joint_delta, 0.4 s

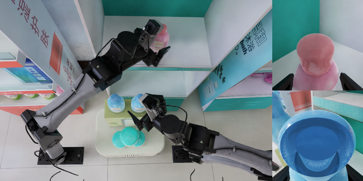R joints 69 52 49 -19 23 8, 173 -44 295, 67 66 -35, 71 -71 2, 91. L joints -49 106 114 -21 1 -1, 373 -112 408, 62 -74 -25, -77 -64 0, 82. Camera -11 -11 955, 34 -3 -94, -1 -100 3

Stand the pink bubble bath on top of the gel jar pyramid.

R524479546419522510501 L500499499503499500499
